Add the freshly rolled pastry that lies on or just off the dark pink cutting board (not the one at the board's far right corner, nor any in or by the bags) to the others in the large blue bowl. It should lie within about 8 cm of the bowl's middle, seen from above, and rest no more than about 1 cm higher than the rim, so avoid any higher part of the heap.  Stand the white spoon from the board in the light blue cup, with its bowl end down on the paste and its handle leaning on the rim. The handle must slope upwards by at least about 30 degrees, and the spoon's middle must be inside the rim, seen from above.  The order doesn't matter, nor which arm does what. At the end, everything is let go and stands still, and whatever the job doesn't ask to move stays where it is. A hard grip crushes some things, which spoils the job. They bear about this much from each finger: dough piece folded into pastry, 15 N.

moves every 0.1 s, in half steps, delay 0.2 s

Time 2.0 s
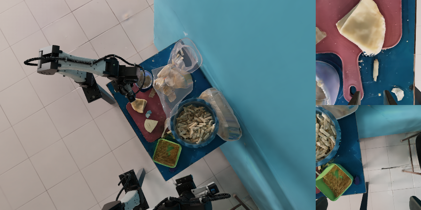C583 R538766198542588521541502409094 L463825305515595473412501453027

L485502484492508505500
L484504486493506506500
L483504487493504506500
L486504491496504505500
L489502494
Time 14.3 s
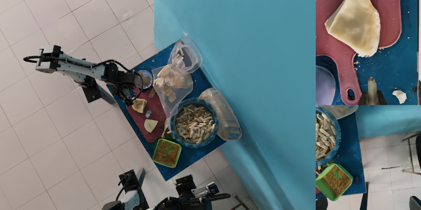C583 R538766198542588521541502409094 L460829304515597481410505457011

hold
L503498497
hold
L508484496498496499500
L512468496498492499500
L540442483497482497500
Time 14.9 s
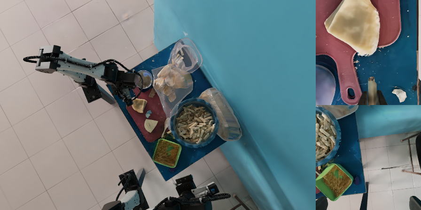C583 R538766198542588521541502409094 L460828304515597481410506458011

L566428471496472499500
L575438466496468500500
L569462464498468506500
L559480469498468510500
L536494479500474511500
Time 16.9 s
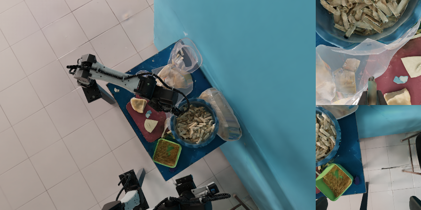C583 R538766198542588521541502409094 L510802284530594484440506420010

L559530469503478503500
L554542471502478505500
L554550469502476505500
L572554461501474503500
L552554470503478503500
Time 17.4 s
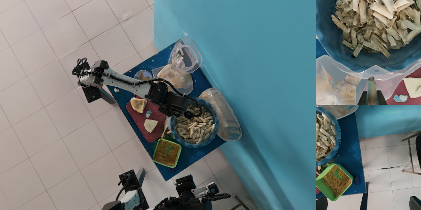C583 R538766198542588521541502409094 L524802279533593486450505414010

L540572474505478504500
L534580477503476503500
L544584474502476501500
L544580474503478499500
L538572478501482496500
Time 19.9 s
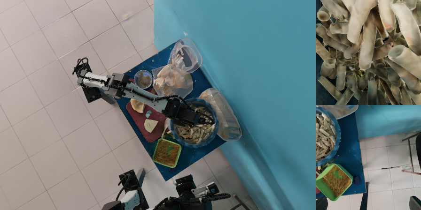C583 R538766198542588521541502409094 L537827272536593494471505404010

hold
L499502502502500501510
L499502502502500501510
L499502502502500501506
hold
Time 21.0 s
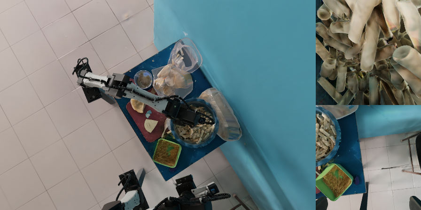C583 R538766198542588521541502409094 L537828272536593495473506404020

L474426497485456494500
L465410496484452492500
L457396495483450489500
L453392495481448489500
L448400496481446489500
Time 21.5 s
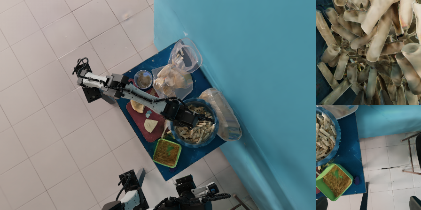C583 R538766198542588521541502409094 L534824271537593498497499400020

L444414496483446489500
L437428496482444491500
L434436494482444491500
L432442494483444489500
L434446494483444489500
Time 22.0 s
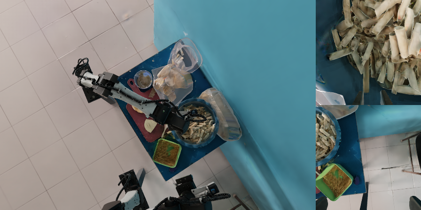C583 R538766198542588521541502409094 L525815268541591502527490404020

L434454493483444487500
L437460491481444487500
L440472495481442487500
L445476492481442487500
L454484491480442484500
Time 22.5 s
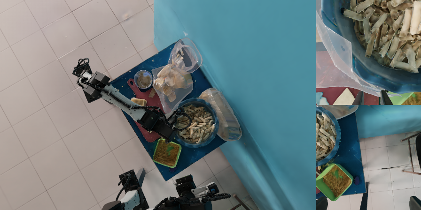C583 R538766198542588521541502409094 L512815264541591508555482418020

L459490489480442484500
L469498491479442482500
L479498492479444482500
L491490497483458483500
L498492499487462484500
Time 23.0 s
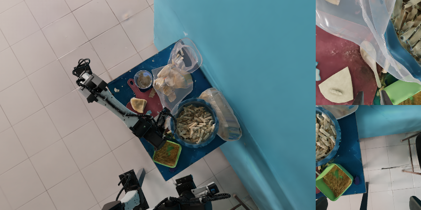C583 R538766198542588521541502409094 L503821261541590514577474442020

L502498501490468488500
L500504500491470490500
L497512501494474493500
L497514503498482495500
L498518506501484498500
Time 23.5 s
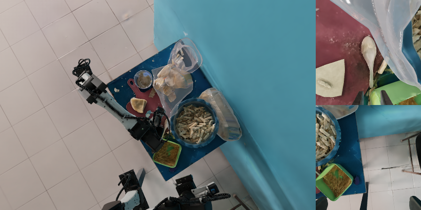C583 R538766198542588521541502409094 L503822259544589514585464461020

L500518506501484498500
L500518504501484498500
L503516503499484497500
L503506503499488497500
L501500503501492496500
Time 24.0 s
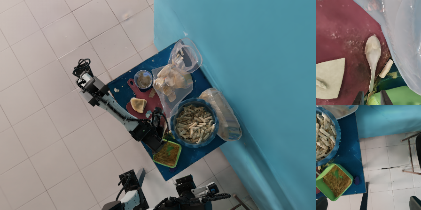C583 R538766198542588521541502409094 L503826259542589517588464470020

L500494504
L500494504
L500494504
L499496504
L499496504
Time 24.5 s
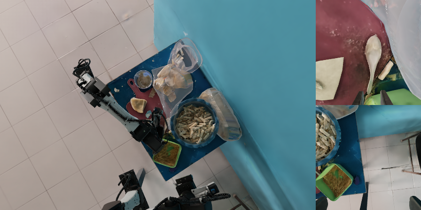C583 R538766198542588521541502409094 L504827259543589517589462474020

L499496504
L499498504
L499498504
hold
hold
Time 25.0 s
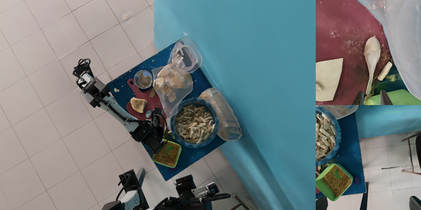C583 R538766198542588521541502409094 L504826259544588518588461473020

hold
hold
hold
hold
hold
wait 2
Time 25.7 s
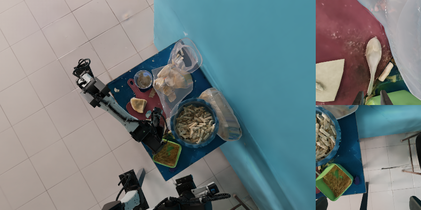C583 R538766198542588521541502409094 L503826260544588519588462473020

L508510496
L515524495
L519536494
L524540492
L527534491495502496500
L525518490493502495500
L524514492493502495500
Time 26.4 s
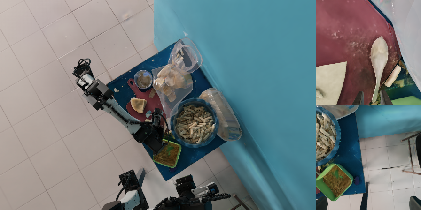C583 R538766198542588521541502409094 L504832259542589521589465472020

L522518493495502496500
L521522495
L520520497
L520518497
L522518498
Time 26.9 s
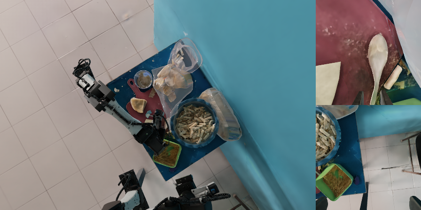C583 R538766198542588521541502409094 L505835258543588520589463472020

L522516500
L520516499
L519510501
L517506500
L517506500
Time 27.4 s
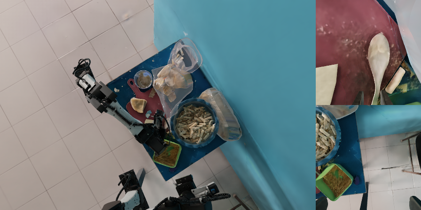C583 R538766198542588521541502409094 L506836258543588520589463472020

L515506499
L515506499
L513506500
L507506498
L501504496
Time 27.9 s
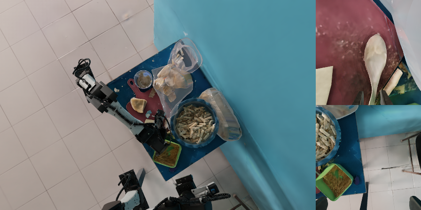C583 R538766198542588521541502409094 L508837258544588519588462472020

L497504497
L496504499
L494504498
L494504500
L494504500
L496504500
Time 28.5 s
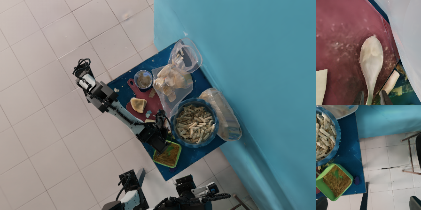C583 R538766198542588521541502409094 L508837258544588518588461472020

L496502500
L496502500
hold
L499506502
L502510501
L502514501
L504518501
L504516501
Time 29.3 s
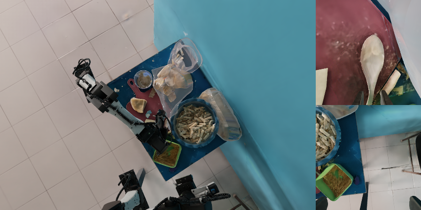C583 R538766198542588521541502409094 L508838258544588518588462472020

L504514501
L504512501
L503510503
L503508503
L501510503
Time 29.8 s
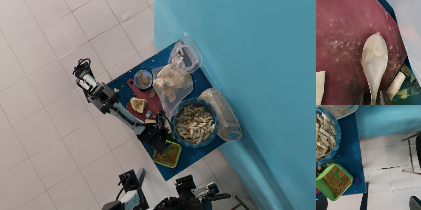C583 R538766198542588521541502409094 L508840257544588518588462472020

L500510504
L500510504
L500510504
L500510504
L500508504
L500508504
L499508504
L499508504
L499508504
L499508504
L499508504
L499508504502500501487
L499508504502500501487
L496496505501500503495
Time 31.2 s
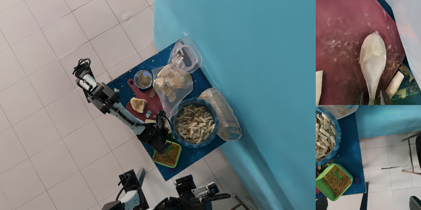C583 R538766198542588521541502409094 L509840257544588518588462472012

L486484508
L479472509
L474462514
L464446516
L456432520
L454422519
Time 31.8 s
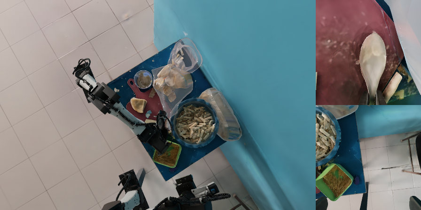C583 R538766198542588521541502409094 L509840257545588517587460472010

L456412516
L466414506
L479416499494500493500
L488422493493500491500
L491426490493498491500
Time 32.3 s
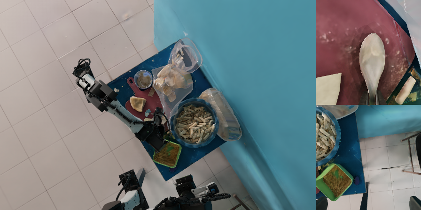C583 R538766198542588521541502409094 L504838262540589521590466471009

L493426489493498491500
L494424487491500490500
L499428485491500490500
L502438484491500490500
L503458486495500492500
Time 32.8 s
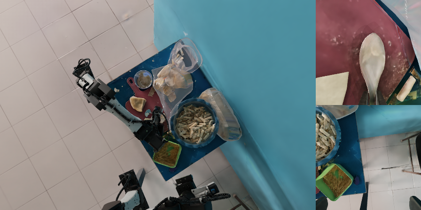C583 R538766198542588521541502409094 L502834262540589521590466471009

L506478489496500494500
L506490496
L507494498
L507496498
L507496498
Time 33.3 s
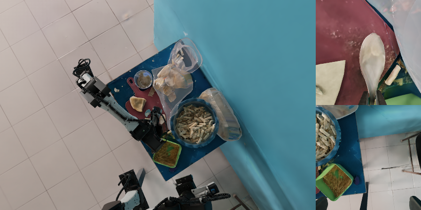C583 R538766198542588521541502409094 L502829261543588519589463472009

L506496500
L504496500
L504498500
L504498500
L504498500
L504498500
L504498500
L504498500
L504500500
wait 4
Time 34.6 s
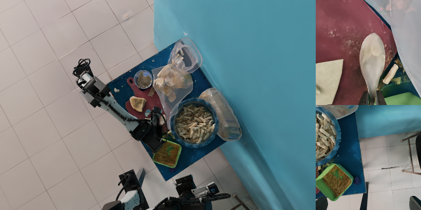C583 R538766198542588521541502409094 L503829260544588518588462473009

hold
L486486508495500502500
L472474513490500505500
L447452544474502512500
L427448575465502519500
L430462589463504525500
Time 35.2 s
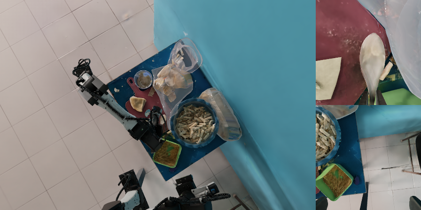C583 R538766198542588521541502409094 L501822261546588513587458474009

L443476579463506525500
L445498563469512527500
L448522536477516528500
L447522538477516528500
L446518546473516526500
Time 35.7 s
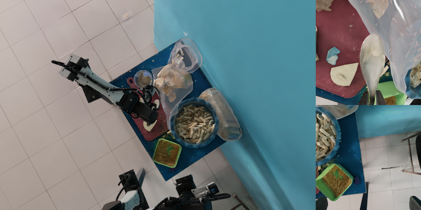C583 R538766198542588521541502409094 L494810280542591496590458487009

L442510564471514527500
L449510545476514523500
L447514538475518523500
L443524543469520525500
L440524559466518528500
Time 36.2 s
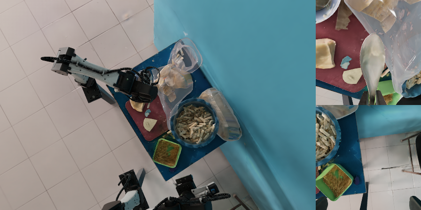C583 R538766198542588521541502409094 L490806293538591483591461491009

L449522541470516523500
L446528529468520522500
L445538528464520523500
L444544547459518523500
L452538527464516521500
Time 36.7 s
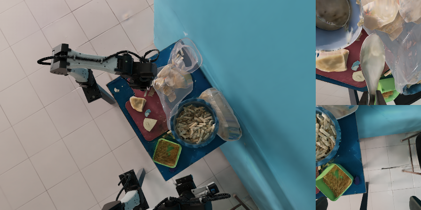C583 R538766198542588521541502409094 L486807308531590471594466495009

L457556501464518521500
L462572482462520522500
L465580485462516522500
L471570491465510519500
L478556483472510513500
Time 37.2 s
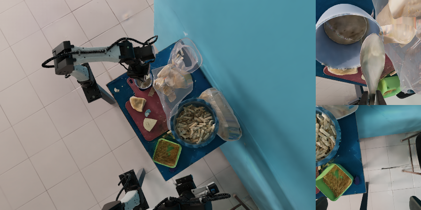C583 R538766198542588521541502409094 L482814317524588459596472496009

L485546477476508508500
L486546474478506507500
L488544476478504507500
L487544478479504509500
L489538479480504508500
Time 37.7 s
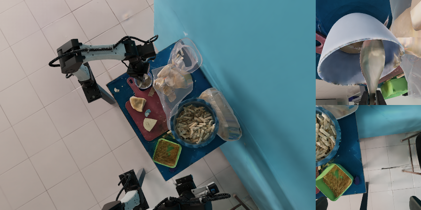C583 R538766198542588521541502409094 L480820317521587455596474494009

L486538480482502508500
L484540479482502508500
L484538479481502510500
L486532480481502510500
L484528479481502510500
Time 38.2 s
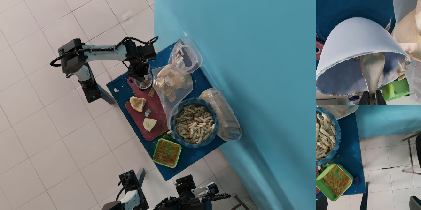C583 R538766198542588521541502409094 L481823317521586454596473494009

L484526479481502510500
L482524478481502510500
L482526478481502510500
L484520481484502509500
L490510486488502504500
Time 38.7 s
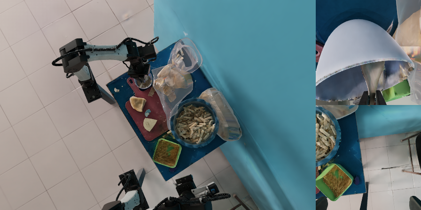C583 R538766198542588521541502409094 L480825316519585452597475494009

L499500491492500499500
L498500493
hold
hold
hold
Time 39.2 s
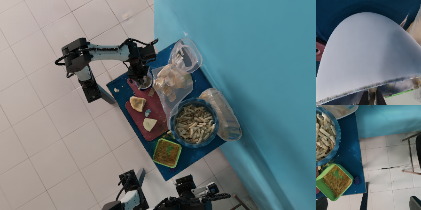C583 R538766198542588521541502409094 L479826314518583447597476495009

hold
L499500502501500503510
L499500502501500503510
L499500502501500503507
hold
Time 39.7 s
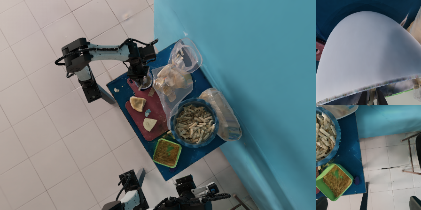C583 R538766198542588521541502409094 L479827314518583447597476495018

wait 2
L497480507
L494462515
L490432539508504496500
L485406558514510492500
L475404574526522488540
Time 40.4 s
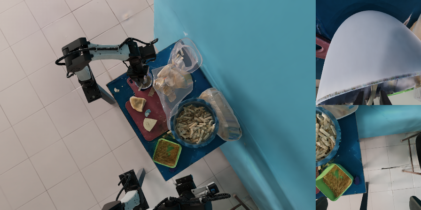C583 R538766198542588521541502409094 L479824316517583446597478496018

L464408580535532485540
L454430579537534486522
L452448572536532490500
L455460562531528492500
L466464551528526493500
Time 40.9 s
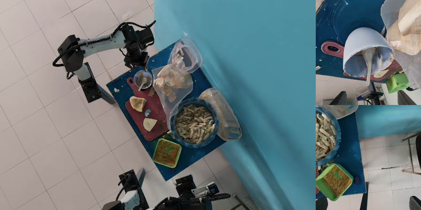C583 R538766198542588521541502409094 L476811332519588457594471482060

L476468536522520493500
L482472532520516492500
L482474530518514492500
L486472533518512492500
L488470532518510492500
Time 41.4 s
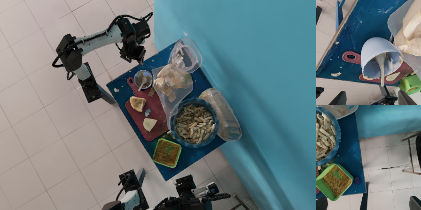C583 R538766198542588521541502409094 L473809338516591462591471471060

L490470528518510492500
L488472526515510493500
L488472527515508493500
L488472526515508493500
L491474518515506495500
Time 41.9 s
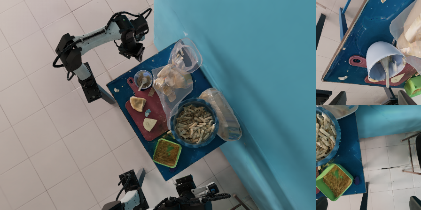C583 R538766198542588521541502409094 L471808342517592465589470466060

L493476512513506494500
L494474511512504496500
L497476509510502495500
L497474509510502495500
L497478507510502495500
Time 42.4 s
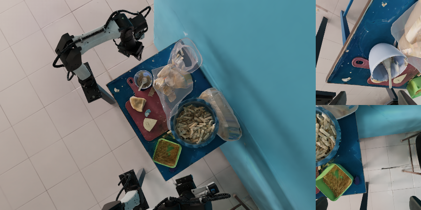C583 R538766198542588521541502409094 L471807344517593466588471464060

L496486505507502498500
L497496503
hold
hold
hold
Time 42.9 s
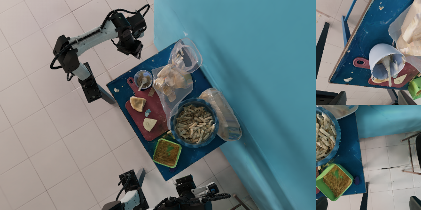C583 R538766198542588521541502409094 L470804345519594470587470461060

hold
hold
hold
hold
hold
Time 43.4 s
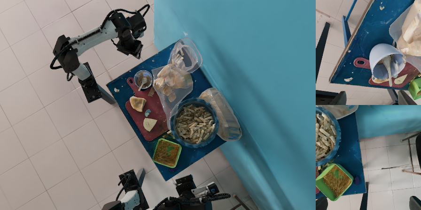C583 R538766198542588521541502409094 L470804345519594470587470461060

hold
hold
hold
hold
hold
